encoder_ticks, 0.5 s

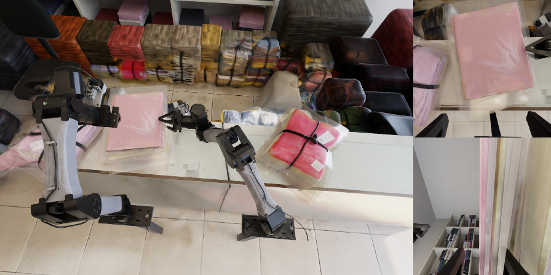R joints 38 150 100 51 -57 89, 406 198 109, -6 100 1, 2 1 -100, 43. L joints 13 76 98 -84 6 11, 274 338 317, 47 2 -88, 1 -100 -1, 92. Camera -111 -38 937, 48 3 -88, 8 -100 1
2475,3754,3188,2626,1401,3058,43,2193,2916,3168,1094,2116,2177,92

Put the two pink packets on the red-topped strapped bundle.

2475,3753,3190,2597,1424,3057,25,2193,2916,3168,1094,2116,2177,92
